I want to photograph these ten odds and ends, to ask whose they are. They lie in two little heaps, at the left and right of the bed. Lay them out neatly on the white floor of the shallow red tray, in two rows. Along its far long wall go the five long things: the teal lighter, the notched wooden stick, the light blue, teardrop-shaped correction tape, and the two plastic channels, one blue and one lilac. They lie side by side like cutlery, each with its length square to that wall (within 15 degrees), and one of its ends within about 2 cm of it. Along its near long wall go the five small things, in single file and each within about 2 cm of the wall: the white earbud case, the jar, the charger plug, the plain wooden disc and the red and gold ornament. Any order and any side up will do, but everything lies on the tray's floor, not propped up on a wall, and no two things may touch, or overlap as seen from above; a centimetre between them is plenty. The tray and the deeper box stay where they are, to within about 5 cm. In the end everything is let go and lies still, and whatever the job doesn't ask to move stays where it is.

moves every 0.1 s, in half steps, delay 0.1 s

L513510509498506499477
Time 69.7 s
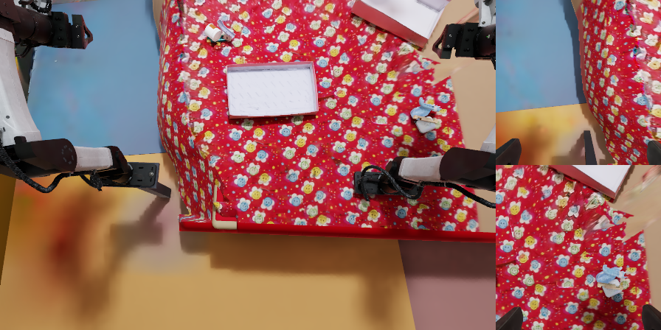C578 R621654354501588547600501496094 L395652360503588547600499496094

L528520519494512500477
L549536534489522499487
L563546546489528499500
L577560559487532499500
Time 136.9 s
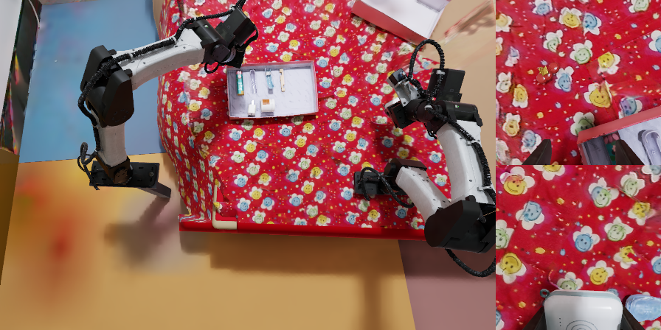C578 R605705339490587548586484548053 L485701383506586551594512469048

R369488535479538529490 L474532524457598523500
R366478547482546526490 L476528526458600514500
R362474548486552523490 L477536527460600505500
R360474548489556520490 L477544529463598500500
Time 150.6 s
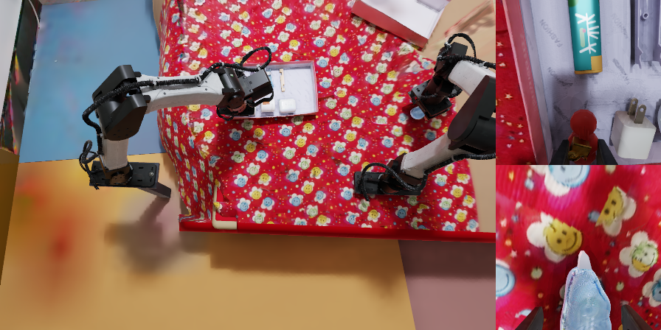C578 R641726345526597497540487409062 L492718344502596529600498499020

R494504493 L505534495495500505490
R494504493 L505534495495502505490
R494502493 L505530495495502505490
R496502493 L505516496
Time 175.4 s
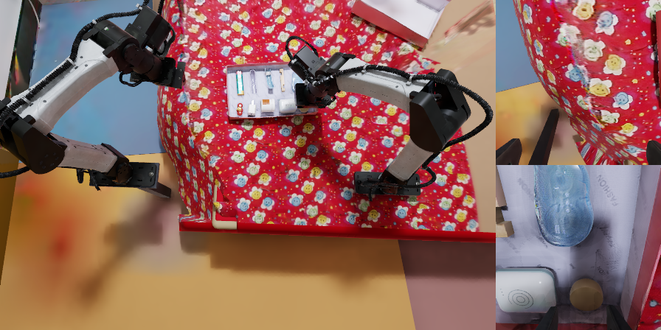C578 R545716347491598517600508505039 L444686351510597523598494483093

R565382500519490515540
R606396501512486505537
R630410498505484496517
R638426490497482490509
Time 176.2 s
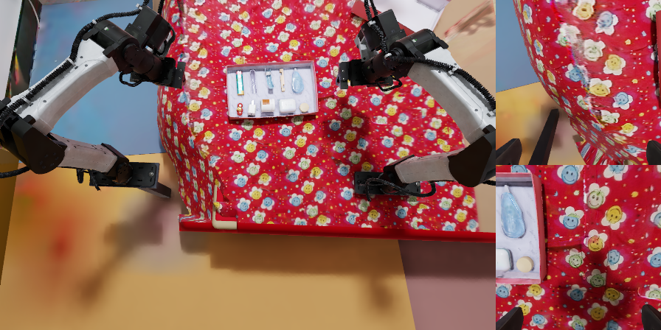C578 R576690352489595528599509511093 L444686351510597523598494483093

R579440484505496503500
R563446482507502504500
R552450485510508507500
R538454487511510509500
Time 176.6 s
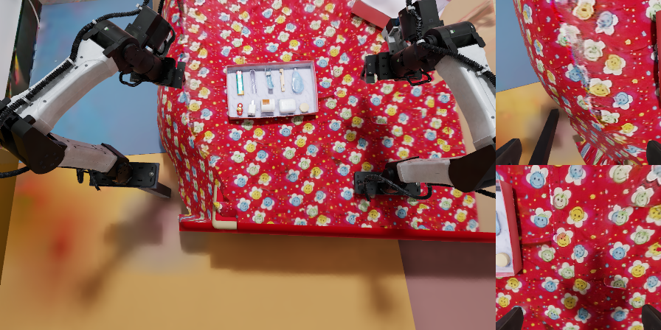C578 R590683353492595529599506509093 L444686351510597523598494483093

R531460491513510509500
R514466492511506509500
R504472493509502508500
R496476493507500509500
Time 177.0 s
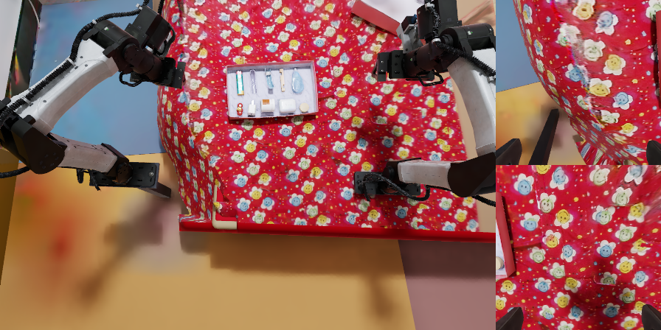C578 R596680352493595532600506504093 L444686351510597523598494483093

R496476493507500509500
R496476493507500509500
R496478495507500509500
R496480495506500507500
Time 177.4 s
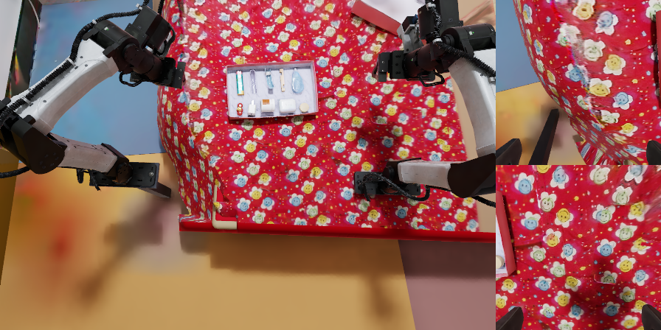C578 R596680352493595531600506504093 L444686351510597523598494483093

R497486497505500505500
R498494499
hold
hold
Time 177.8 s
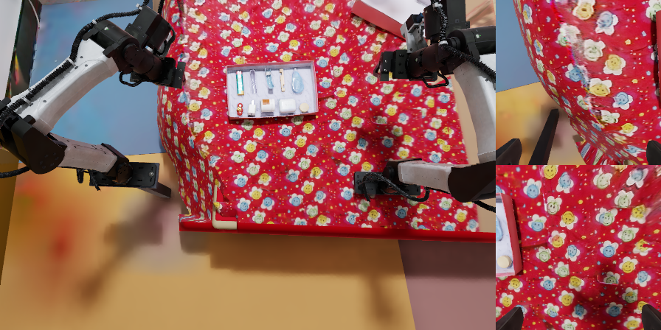C578 R595677351490593535599509504093 L444686351510597523598494483093

hold
hold
hold
hold
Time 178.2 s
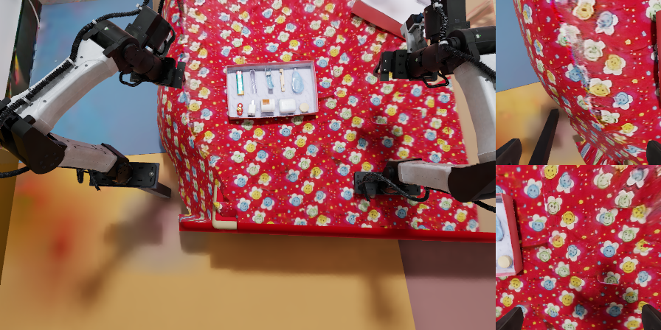C578 R595677351490593535599510504093 L444686351510597523598494483093

hold
hold
hold
hold
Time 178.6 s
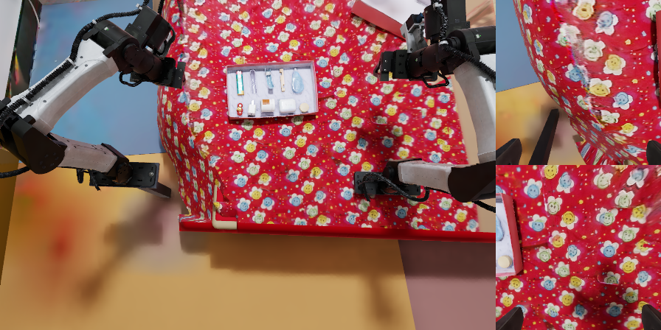C578 R595677351490593535599510504094 L444686351510597523598494483093

hold
hold
hold
hold
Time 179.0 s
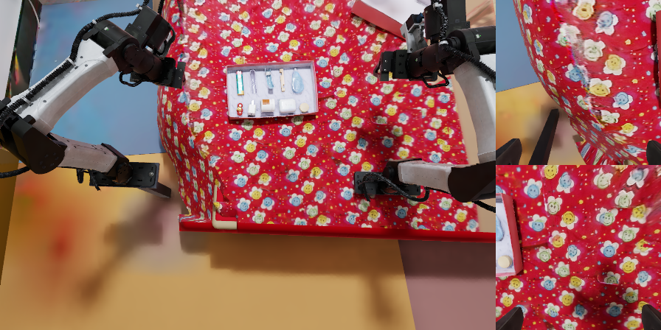C578 R595677351490593535599510504094 L444686351510597523598494483093

done
